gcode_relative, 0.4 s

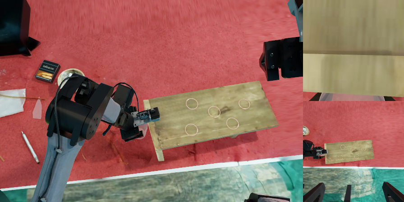R 278 -293 606, 48 1 -88, 2 -100 0, 92. L 350 10 77, 6 -41 -91, -99 -14 -1, 62. Camera -1 0 1099, 40 -4 -91, -10 -99 0

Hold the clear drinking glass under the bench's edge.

T2 G91 G1 X-0.4 Y0.1 Z0.2 A0.0 B0.0 C0.0 S88.0
